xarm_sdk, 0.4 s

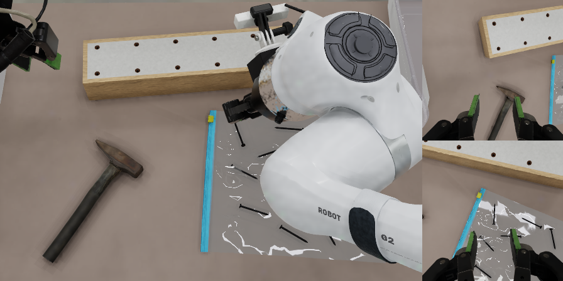R 427 -83 139, 35 20 -92, 37 -93 -6, 45. L 478 232 194, 20 -30 -93, -14 -95 28, 45. Camera 15 -10 854, 45 -1 -89, -1 -100 0
right.set_servo_cartesian([427.2, -82.5, 139.1, -176.5, -23.2, 20.7])
right.set_gripper_position(439)
left.set_servo_cartesian([477.8, 231.9, 194.5, 163.3, -13.4, -4.2])
left.set_gripper_position(440)

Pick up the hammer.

right.set_servo_cartesian([388.0, 35.7, 140.3, -175.4, -12.6, -0.7])
right.set_gripper_position(442)
left.set_servo_cartesian([479.4, 252.4, 234.0, 131.8, -1.7, 13.1])
